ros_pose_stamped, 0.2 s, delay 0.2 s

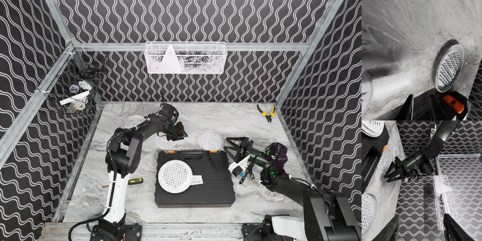R 301 -152 208, 50 87 -1, 2 0 100, 62. L 447 31 58, 16 -61 -77, 10 -77 63, 26. Camera -123 48 879, 64 0 -77, 0 -100 0
right_pose: {position: {x: 0.3005, y: -0.1517, z: 0.2078}, orientation: {x: 0.190, y: 0.685, z: 0.681, w: 0.174}}
right_gripper: {position: 0.0616}
left_pose: {position: {x: 0.4466, y: 0.0305, z: 0.0581}, orientation: {x: 0.938, y: 0.074, z: 0.060, w: 0.332}}
left_gripper: {position: 0.0258}

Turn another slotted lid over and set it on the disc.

right_pose: {position: {x: 0.3007, y: -0.1517, z: 0.2082}, orientation: {x: 0.190, y: 0.685, z: 0.682, w: 0.174}}
right_gripper: {position: 0.0622}
left_pose: {position: {x: 0.4861, y: 0.1799, z: 0.0796}, orientation: {x: 0.952, y: 0.107, z: 0.226, w: 0.176}}
